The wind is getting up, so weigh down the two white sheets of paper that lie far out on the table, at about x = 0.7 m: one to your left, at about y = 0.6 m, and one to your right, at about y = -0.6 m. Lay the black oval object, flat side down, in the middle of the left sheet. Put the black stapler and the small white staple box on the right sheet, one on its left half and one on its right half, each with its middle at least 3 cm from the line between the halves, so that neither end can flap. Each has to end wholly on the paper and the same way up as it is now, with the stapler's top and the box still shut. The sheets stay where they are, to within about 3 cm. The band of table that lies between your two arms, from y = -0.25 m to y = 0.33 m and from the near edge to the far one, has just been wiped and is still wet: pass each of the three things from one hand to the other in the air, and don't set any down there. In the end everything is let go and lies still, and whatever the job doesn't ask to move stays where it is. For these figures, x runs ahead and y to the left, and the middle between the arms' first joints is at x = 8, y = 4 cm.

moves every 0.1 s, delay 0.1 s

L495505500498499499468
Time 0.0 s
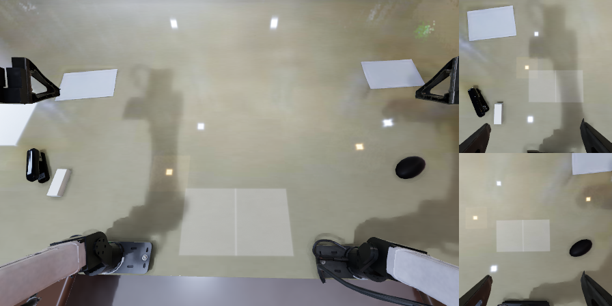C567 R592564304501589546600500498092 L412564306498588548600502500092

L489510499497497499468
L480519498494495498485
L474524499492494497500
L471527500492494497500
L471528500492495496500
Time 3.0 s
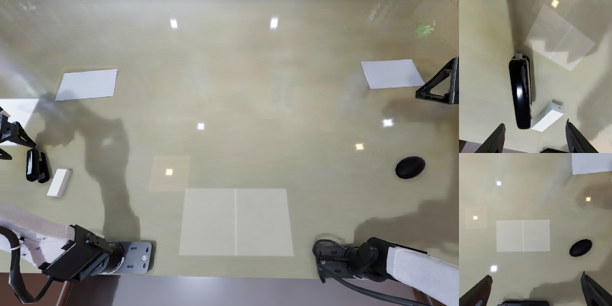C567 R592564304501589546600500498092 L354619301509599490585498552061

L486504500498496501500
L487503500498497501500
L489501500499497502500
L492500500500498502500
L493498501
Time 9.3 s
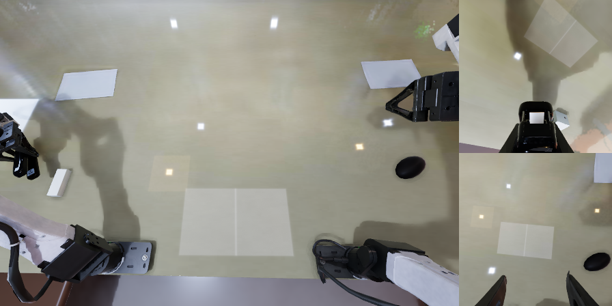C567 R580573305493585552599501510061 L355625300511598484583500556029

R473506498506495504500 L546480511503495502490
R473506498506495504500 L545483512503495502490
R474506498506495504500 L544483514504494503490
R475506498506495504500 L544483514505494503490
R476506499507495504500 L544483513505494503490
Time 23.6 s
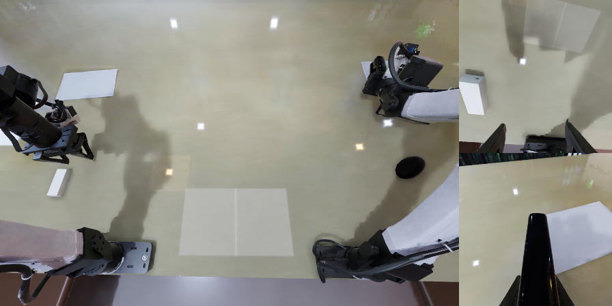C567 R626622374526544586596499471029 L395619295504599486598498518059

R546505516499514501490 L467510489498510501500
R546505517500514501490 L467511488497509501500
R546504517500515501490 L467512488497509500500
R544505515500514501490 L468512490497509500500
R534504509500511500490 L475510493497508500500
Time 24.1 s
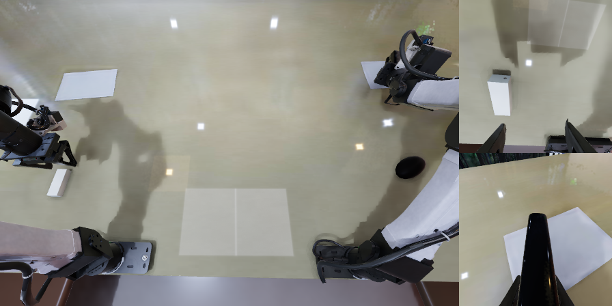C567 R641623383538545581591499458029 L384621291503599487600499510059

R530504506500510500490 L477509496498507501500
R527504505500509501490 L478507498499506501500
R526504506500509501490 L477507498499505501500
R525505504500509501490 L479506499499504501500
R522505502500508501490 L480506501499503501500
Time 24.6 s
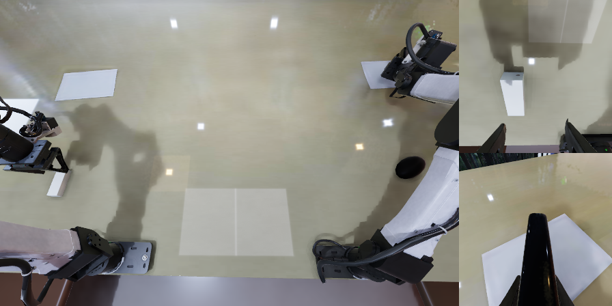C567 R650624388544544578587499451029 L379622288503599485600498503059

R519505501500507500490 L482505502500503501500
R517505500500506500490 L482505502
R517505500500506501490 L483505501
R517506500499506501490 L483505501499502502500
R517505500500506501490 L483505501
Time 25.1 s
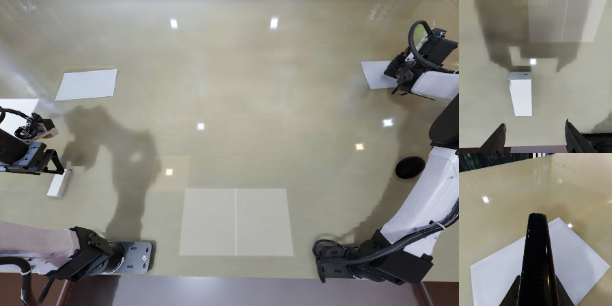C567 R654624390548544576585499447029 L376623287503599486600497500059

R514505499500506501490 L485505502
R512505497500505501490 L486505502
R510505497499504501490 L487504503
R509505497499504500490 L488504503
R509505497500504500490 L488504503
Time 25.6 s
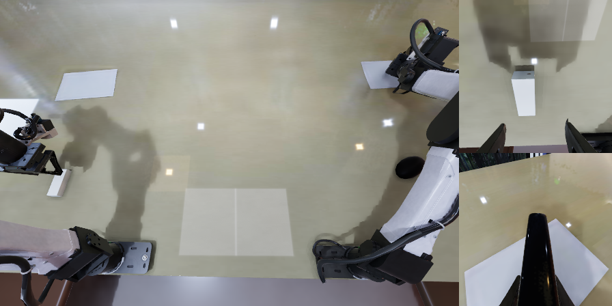C567 R656624391549544575584499446029 L375623287502599485600498499059

R509506496500504500490 L488505502
R508505497500503501490 L491504501
R506502498 L495502500
R503498500 L497500501
R500497501
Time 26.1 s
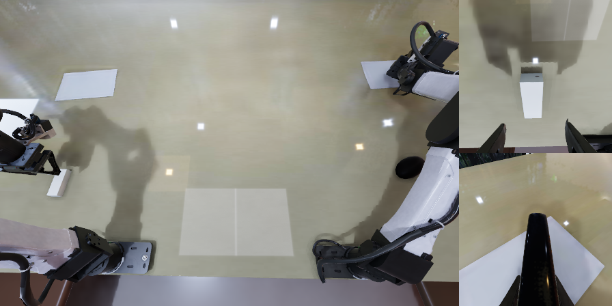C567 R658626390551545573582500443029 L373624287501599484600499499059

R498499501
R498500500
hold
R498500500
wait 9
R507504504 L499511502501499500500
R515509507 L498522503500498500500
R522512510 L501530499499498498500
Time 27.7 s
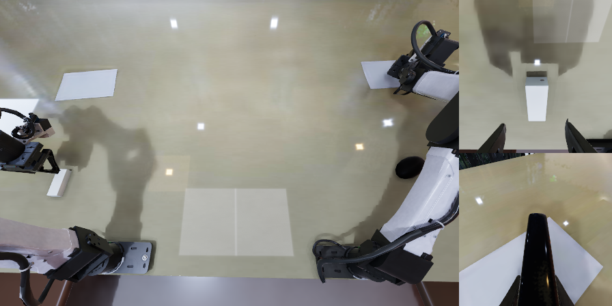C567 R659625390551545573582500443029 L370625289498599487600501499059

R525516508 L507532493497498496500
R523516506 L509527491496498496500
R517514505 L509521491497498497500
R510511505 L509518492497498497500
R507509505 L509515492497498497500
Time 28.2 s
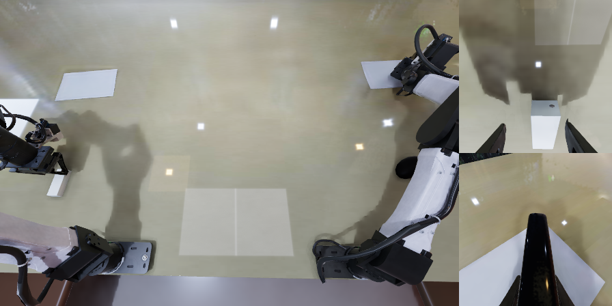C567 R667631392553545572581500441029 L369634290498599487600501499059

R506509504 L509514492497498497500
R506508503 L509512492498498498500
R506509502 L509510491498498498500
R506509502 L509507491497499497500
R506509501 L509506492497499497500
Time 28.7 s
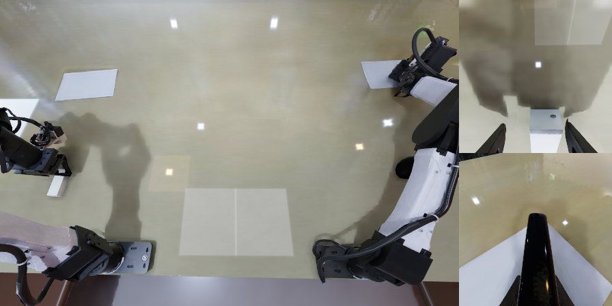C567 R667633393552546572581500442029 L369637290499599487600501499059

R505507501 L508505492498498498500
R505504501 L508505493498498498500
R505502502 L507504494498499498500
R505501502 L504502497
R505502501 L503501498
